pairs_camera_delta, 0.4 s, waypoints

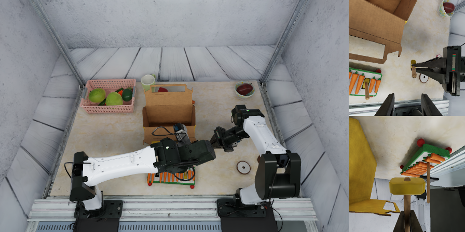R 145 132 847, -74 47 49, 23 85 -47, 7. L 80 129 752, 34 -5 94, 84 -42 -33, 35. Camera 950, -2 -55 -83

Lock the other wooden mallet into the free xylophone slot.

R: position x=+0 y=+0 z=+0 grip=-7 | L: position x=+4 y=-7 z=-5 rotation rx=+2.0 ry=+0.6 rz=-1.0 grip=+1
